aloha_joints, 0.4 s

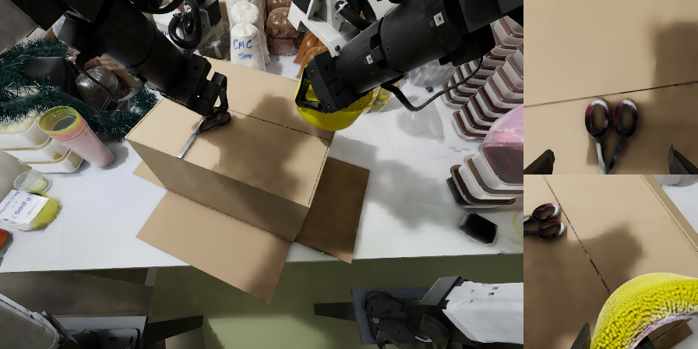R joints 36 88 101 -66 -1 0, 315 -115 316, 49 36 -79, 56 -83 -3, 28. L joints -33 110 125 -76 1 0, 361 57 288, 39 -30 -87, -59 -80 1, 83. Camera 45 -21 542, 51 -4 -86, -8 -100 -1
[-0.571, 1.913, 2.174, -1.319, 0.017, -0.003, 0.90, 0.631, 1.528, 1.762, -1.160, -0.025, 0.007, 0.31]

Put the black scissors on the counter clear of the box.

[-0.577, 1.953, 2.204, -1.336, 0.003, -0.013, 0.90, 0.618, 1.519, 1.773, -1.157, -0.012, -0.016, 0.00]
